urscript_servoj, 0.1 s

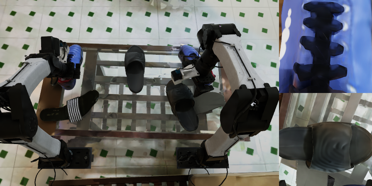R joints 4 104 89 -91 -13 -104, 268 -220 140, -29 21 -94, 93 30 -22, 94. L joints 4 101 61 -34 1 5, 365 299 36, 28 0 -96, -3 -100 -1, 93. Camera -7 -10 850, 32 -1 -95, 0 -100 1
servoj([0.0711, 1.8226, 1.5541, -1.5845, -0.2289, -1.8171]) # right
rq_move(2) # right
servoj([0.0611, 1.7661, 1.0675, -0.5898, 0.0193, 0.0891]) # left
rq_move(4) # left

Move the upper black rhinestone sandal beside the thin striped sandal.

rq_move(0) # right
servoj([0.0614, 1.7602, 1.0660, -0.5935, 0.0183, 0.0905]) # left
rq_move(0) # left
